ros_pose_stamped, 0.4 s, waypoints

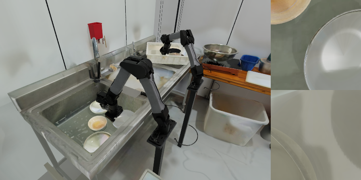R 456 -621 136, 27 -37 -89, -96 -9 -26, 7. L 336 337 7, 20 -23 -95, -2 -97 23, 56. Camera -193 848 707, 48 -68 -55, -82 -58 0
right_pose: {position: {x: 0.4563, y: -0.6206, z: 0.1359}, orientation: {x: 0.701, y: -0.673, z: 0.234, w: 0.042}}
right_gripper: {position: 0.0070}
left_pose: {position: {x: 0.3363, y: 0.3373, z: 0.0069}, orientation: {x: 0.988, y: 0.000, z: 0.100, w: 0.115}}
left_gripper: {position: 0.0556}

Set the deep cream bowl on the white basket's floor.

right_pose: {position: {x: 0.4507, y: -0.6174, z: 0.1358}, orientation: {x: 0.707, y: -0.670, z: 0.221, w: 0.044}}
right_gripper: {position: 0.0012}
left_pose: {position: {x: 0.3364, y: 0.3370, z: 0.0070}, orientation: {x: 0.988, y: -0.001, z: 0.100, w: 0.115}}
left_gripper: {position: 0.0558}
